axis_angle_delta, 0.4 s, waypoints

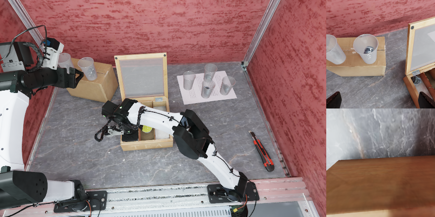R 256 107 46, 9 6 -99, 100 2 9, 23. L 384 297 335, 75 -26 -60, -32 -95 2, 93. Camera -114 -22 821, 55 -2 -83, -5 -100 -1

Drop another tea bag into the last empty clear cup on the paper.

right position: 0.2 -0.8 4.5; rotation: 0.68 0.52 -0.52 1.0; gripper: 0.0
left position: 0.0 0.0 0.0; rotation: 0.93 -0.23 -0.29 0.1; gripper: 9.4
